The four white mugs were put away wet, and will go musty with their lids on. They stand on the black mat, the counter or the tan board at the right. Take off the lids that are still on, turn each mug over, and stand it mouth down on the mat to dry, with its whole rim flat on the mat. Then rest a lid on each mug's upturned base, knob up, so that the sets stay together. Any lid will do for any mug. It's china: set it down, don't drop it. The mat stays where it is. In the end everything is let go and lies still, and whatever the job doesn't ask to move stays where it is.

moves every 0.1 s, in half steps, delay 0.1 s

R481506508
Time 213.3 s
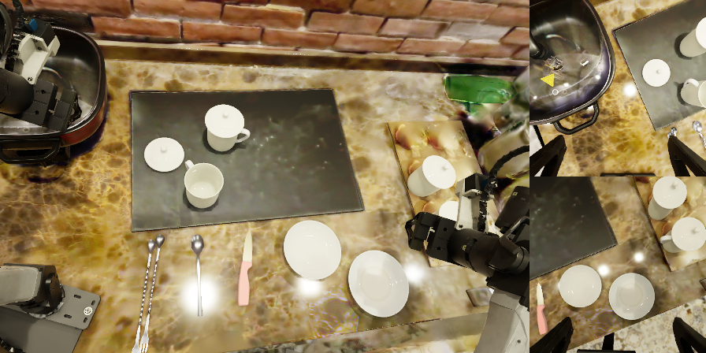C563 R604641293512588546597500476093 L434643339513588545597498475093

R460514517500498500500
R437522528500492502500
R429520531502490502500
R439512530506494499500
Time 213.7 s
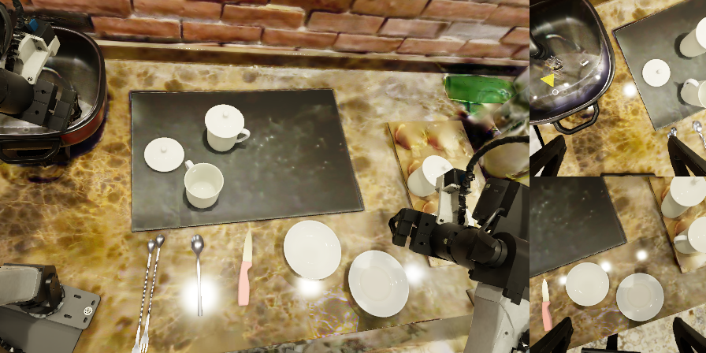C563 R596645296507589544598501482093 L434643339513588545597498475093

R439510530508492499500
R438510532508490501500
R430512535506488501500
R451506528506492501500
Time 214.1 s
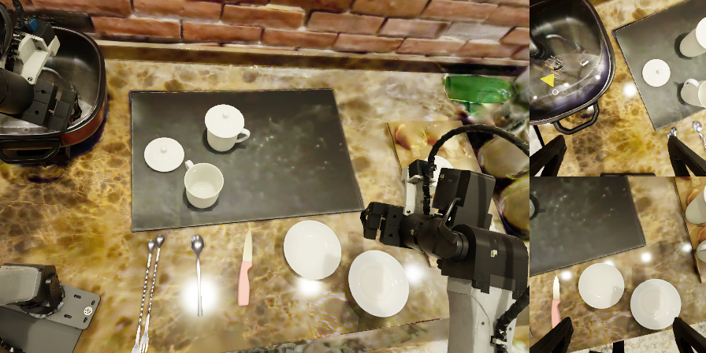C563 R585649301503589545600502491093 L434643339513588545597498475093

R449512531504492501500
R446520535502490502500
R431528541502484502500
R448520533502488502500
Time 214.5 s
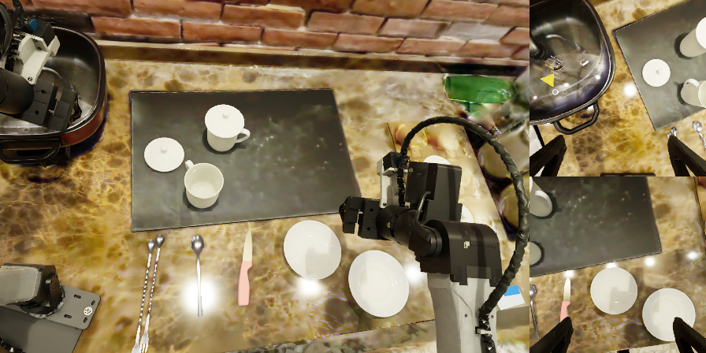C563 R575651305498589546600503499093 L434643339513588545597498475093

R448518535502490502500
R442516538504488503500
R425522542502484504500
R444518533502488504500
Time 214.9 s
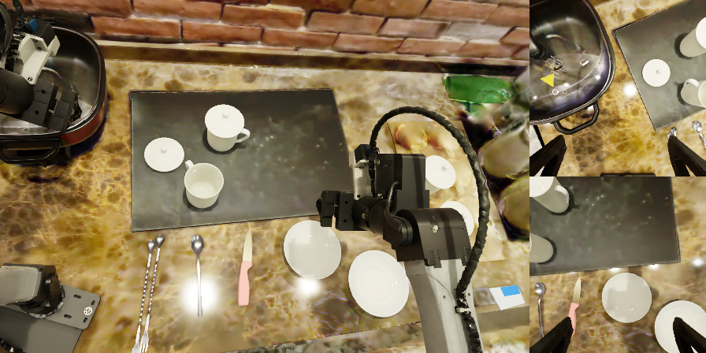C563 R565655310493589545600504508093 L434643339513588545597498475093

R444518533502488504460
R438518534504486503460
R420522538503482506467
R440518532502486504488
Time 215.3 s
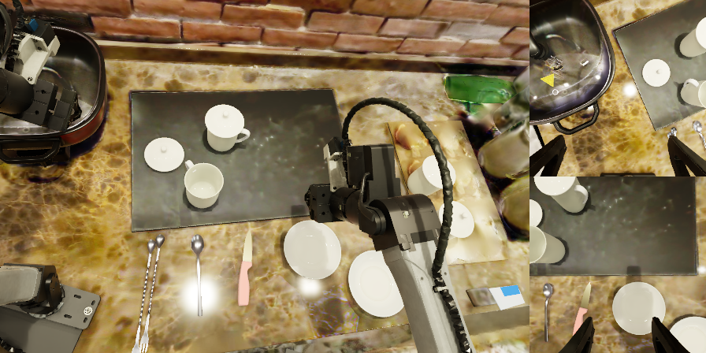C563 R556659314488589545599505516052 L434643339513588545597498475093

R440516534503486506494
R434512537505484505500
R417514543505480507500
R432506537505484507500
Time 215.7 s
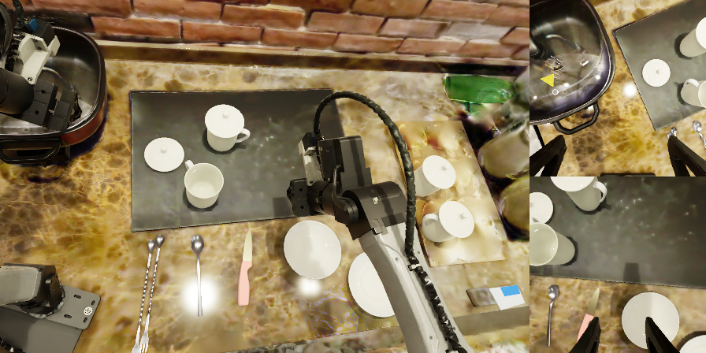C563 R546664318485589542597505524043 L434643339513588545597498475093

R432504537507484507500
R428500539507482507500
R413504545507478507500
R430504535505482507500
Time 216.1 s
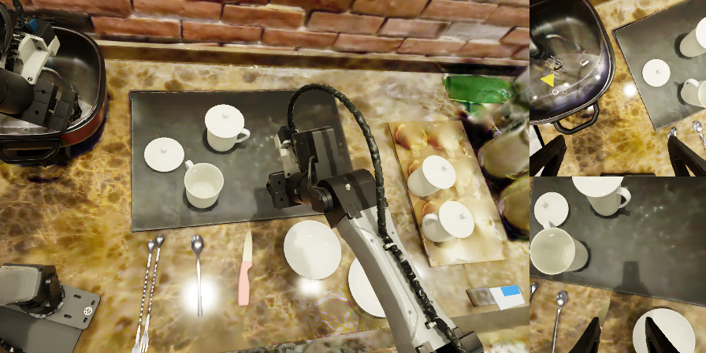C563 R537667323480589541595507532043 L434643339513588545597498475093

R432510533505480507500
R428508533505478507500
R413510541507476507500
R428508533505480505500
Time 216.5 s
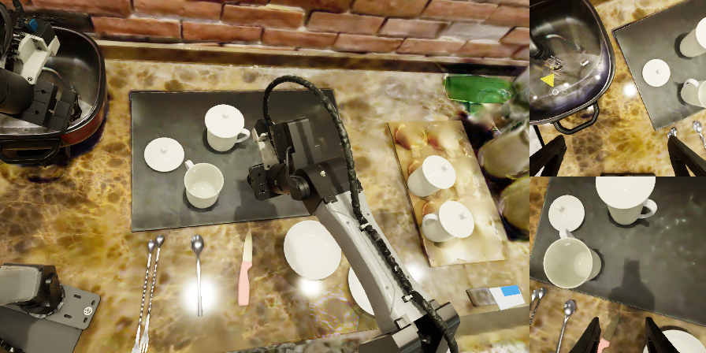C563 R525672329474589539591509541043 L434643339513588545597498475093

R433510529505482505500
R441506528505486505500
R439504528505486505500
R443508523503488506500
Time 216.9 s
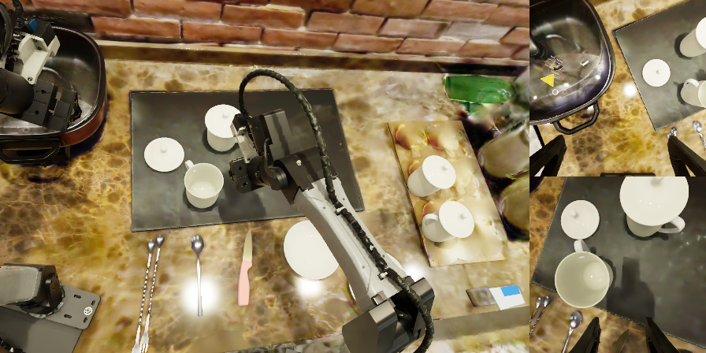C563 R518674332472588537588509546043 L434643339513588545597498475093

R454506518503490506500
R468508514502492504500
R473508513502494504500
R475508511504494503500
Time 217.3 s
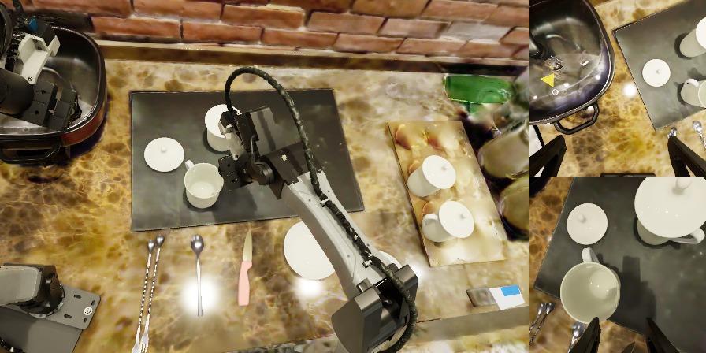C563 R513677335470588536587510548043 L434643339513588545597498475093

R477510511504494503500
R477510509504496503500
R479518507
R482524504
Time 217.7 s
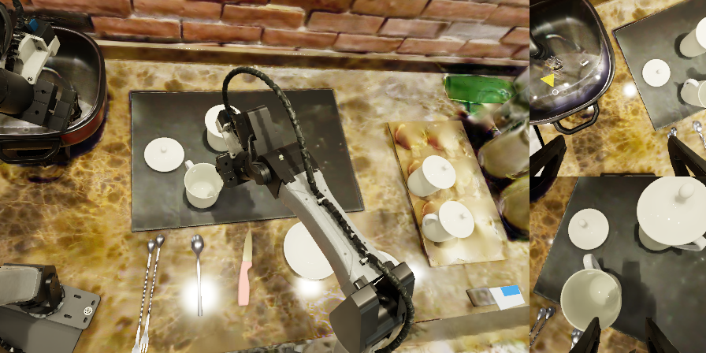C563 R512678336469587538587510549043 L434643339513588545597498475093

R486524502
R488518502
R490512499
R490512499
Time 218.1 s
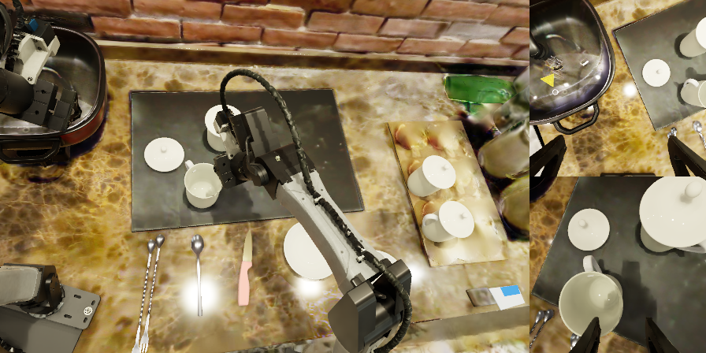C563 R511679337468587538586510549043 L434643339513588545597498475093

R490512499
R490512499
R492512497
R494508497
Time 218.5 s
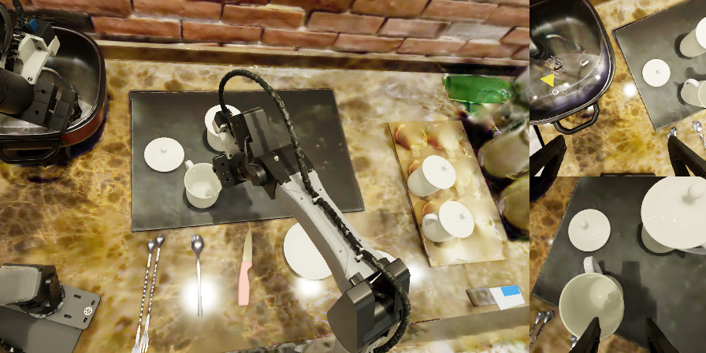C563 R510680337468587538586510550043 L434643339513588545597498475093

hold
hold
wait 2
R497516504
R495530509
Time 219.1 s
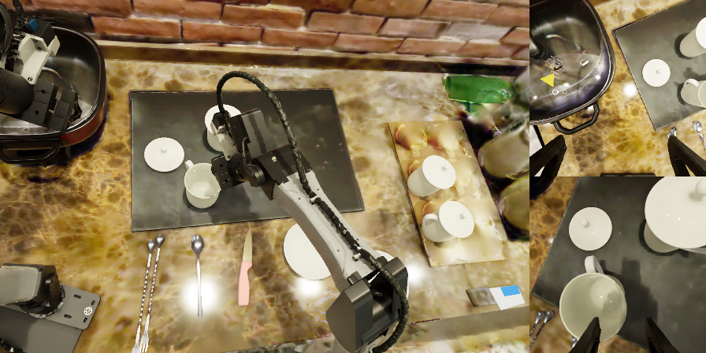C563 R509681336468587537586510550043 L434643339513588545597498475093

R493544511
R493546511
R493536511
R493522511
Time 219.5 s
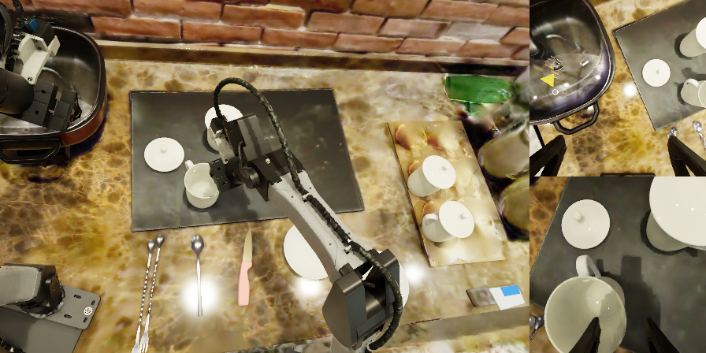C563 R509689337469588536586510550043 L434643339513588545597498475093

R491514509
R493512509
R493516505
R495518505
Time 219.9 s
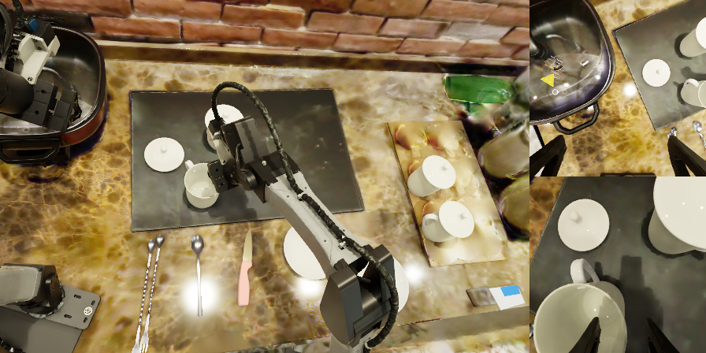C563 R508691338468587537586510550043 L434643339513588545597498475093

R496514502
R497512504
R497512504
R498508502
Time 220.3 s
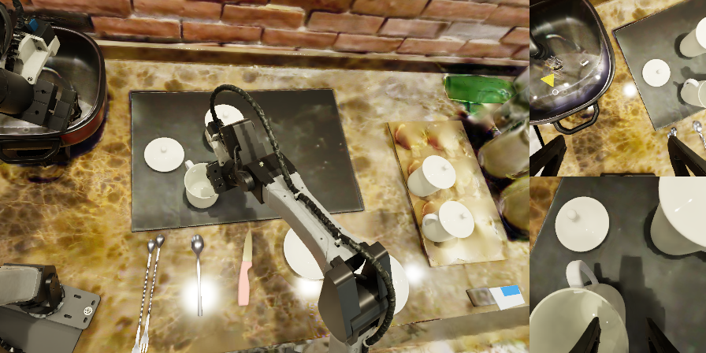C563 R507693339468587537586510551043 L434643339513588545597498475093

R498508500
hold
hold
hold
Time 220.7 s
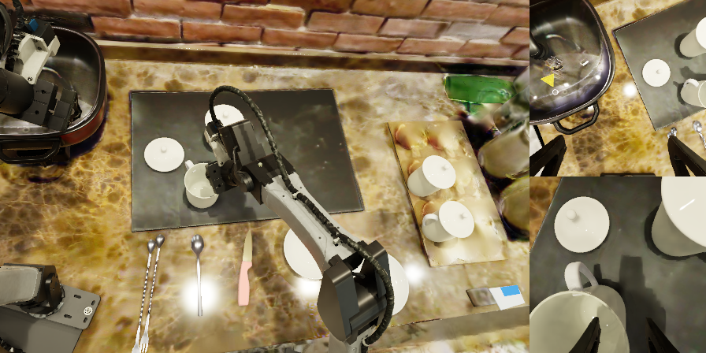C563 R507694339468587537586510551043 L434643339513588545597498475093

hold
hold
R502502500498500500460
R502500500498500500460
R502500500498500500479
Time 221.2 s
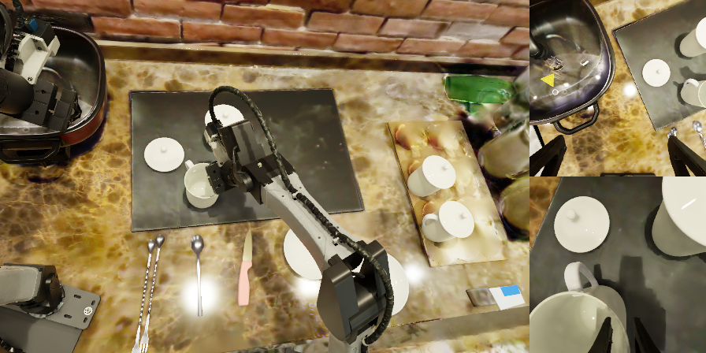C563 R507694339467587537585511551015 L434643339513588545597498475093

R504500501500500498493
R504502501500500498493
R504500501500500498493
R504482499 L520500497499500494500
R502462500 L537502493498498486500
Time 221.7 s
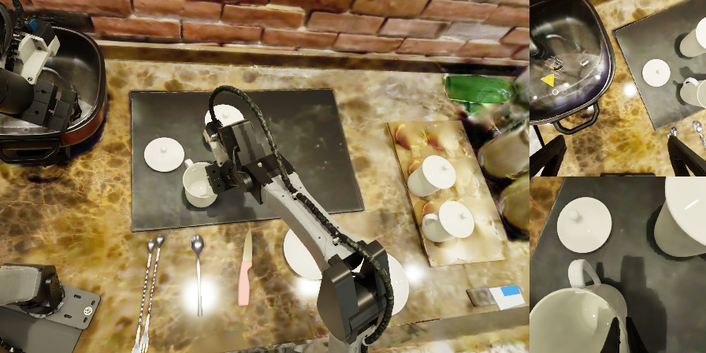C563 R506694339466587537585511551008 L434643339513588545597498475093

R502438498499504508493 L551502491494496472500
R502414498500508518493 L557502491493494461500
R502404502502514534493 L559496490492494451500
R499392504506520548494 L563494488493494444500
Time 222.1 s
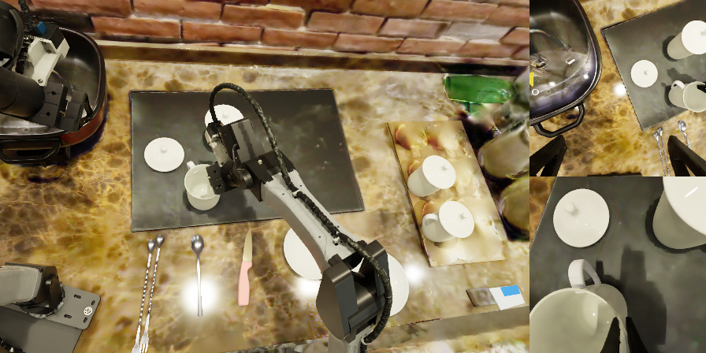C563 R507694337469589533586513549008 L440644338522588542596487477093

R501382508509524557494 L565490488493496442500
R501376510512526563494 L565488488492494440500
R494372515515524567494 L563484490494494440500
R490374515517524568494 L563484490494494440500
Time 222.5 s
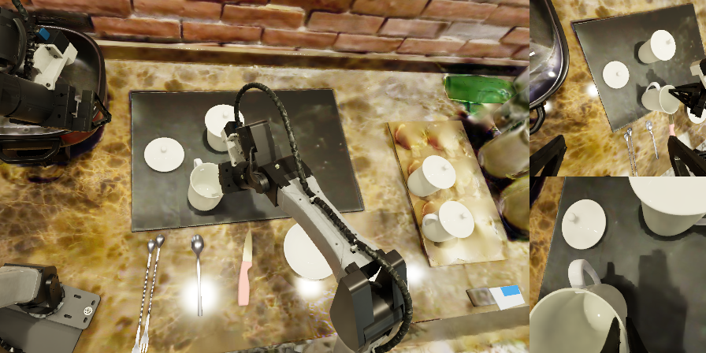C563 R511690335459585533589529535008 L448645336542582538591463481093

R488374516517524568494 L563482492494494440500
R488372516519522568494 L564478494494494440500
R490366517521522570494 L564478494494496440500
R492362519523522570494 L564476494496496438500
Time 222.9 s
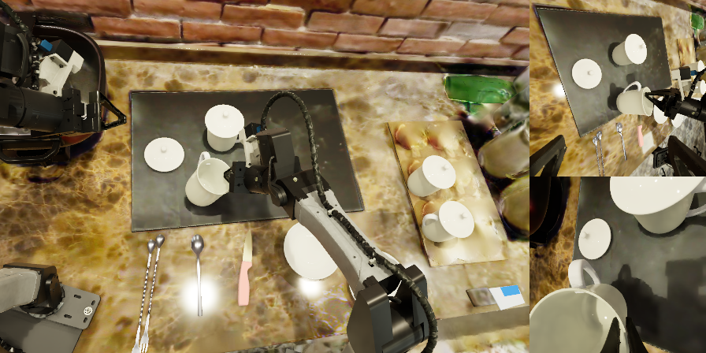C563 R513686334447575539584549521008 L456646335560571537579440488093

R494360519523522570494 L564474494496496438500
R494356519525522569494 L564470494496496438500
R494354517525522569494 L566466496498498440500
R498352516525522569494 L564464498498498440500
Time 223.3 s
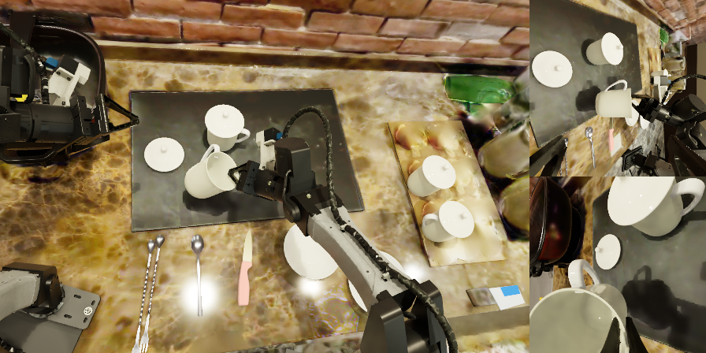C563 R515681334438563547573568507008 L464647333574555537561421496093

R500350516527522569494 L562462498498498440500
R502348516529522569494 L560460498498498440500
R506346513529522569494 L558456499500498439500
R500354514531514554494 L541454503504498453500
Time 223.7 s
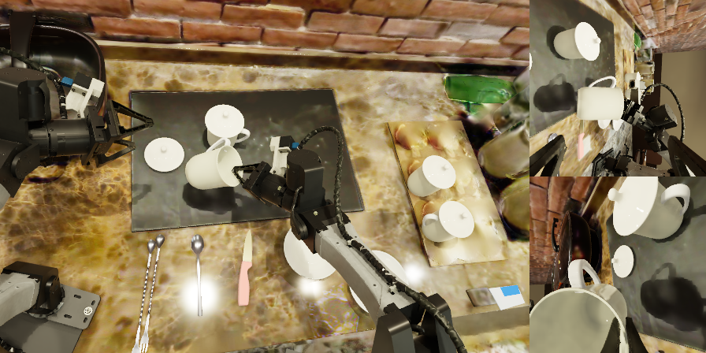C563 R517677334433549556556583495008 L473649332585537538539408503093

R504350514533516554494 L539450503504498453500
R507346511533518554494 L540448501506498451500
R515348506532522560494 L550458494503498445500
R513356508534516548494 L534458498505496459500
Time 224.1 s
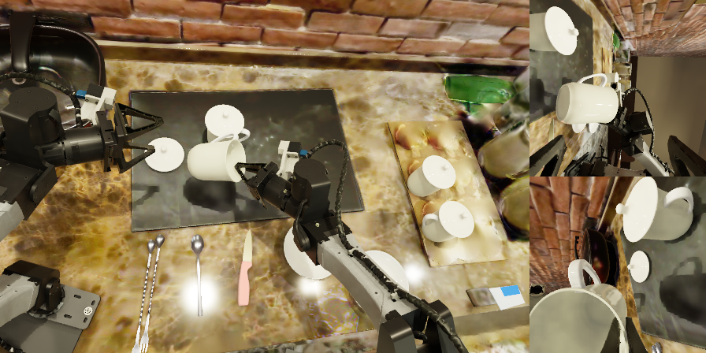C563 R518673334431537562538592488008 L479648332590519538518402507093

R513354510534518548494 L533448504507494459500
R515354510536518546494 L533446506509492459500
R517356506536520544494 L535462504505492461500
R516356502535516540494 L529470504502494471500
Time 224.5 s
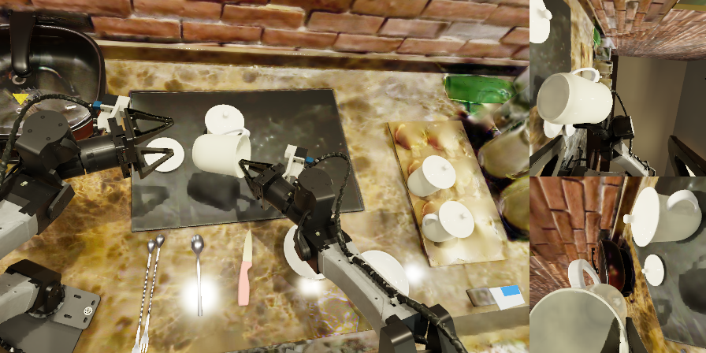C563 R519669335433527569522596484008 L486646331592504539500400509093

R516356502537512534494 L520460512507492479500
R516358500536510530494 L515462510510492485500
R516366498538508527494 L515472508509494489500
R516372496536508526494 L515474508507496491500
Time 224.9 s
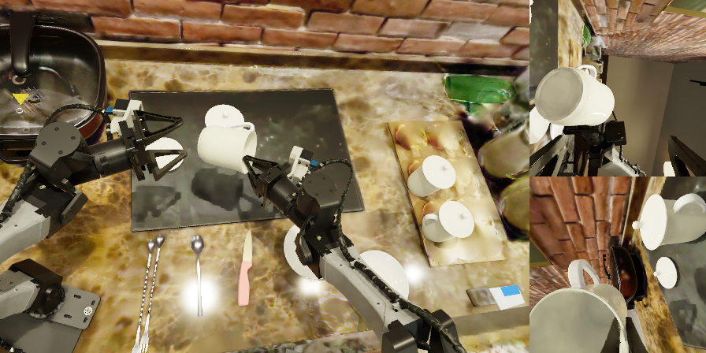C563 R520665335435521573512598482008 L490645331592497540492401510093

R515376494535508524494 L515478508505496493500
R513374494535508522494 L517478506505498493500
R513376494537506520494 L511474505507498493500
R511378495537504518494 L505470505509498493500
